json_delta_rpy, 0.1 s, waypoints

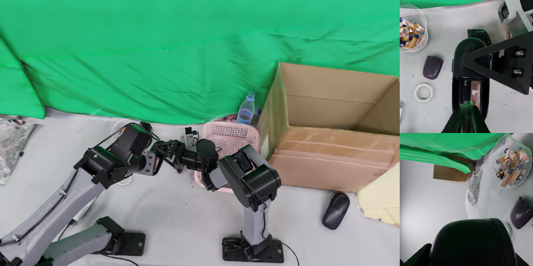R 292 102 138, 25 97 -5, 12 -8 -99, 77. L 224 125 198, 50 -14 -85, -18 -98 6, 13. Camera -109 -40 877, 55 0 -84, 4 -100 2

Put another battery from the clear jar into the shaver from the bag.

{"right": {"position": {"x": -0.8, "y": 0.2, "z": -0.3}, "rotation": {"roll": 0.0, "pitch": 0.2, "yaw": 0.2}, "grip": 0.39}, "left": {"position": {"x": 0.3, "y": 1.2, "z": -0.6}, "rotation": {"roll": 0.4, "pitch": -0.2, "yaw": -0.1}, "grip": 0.00}}
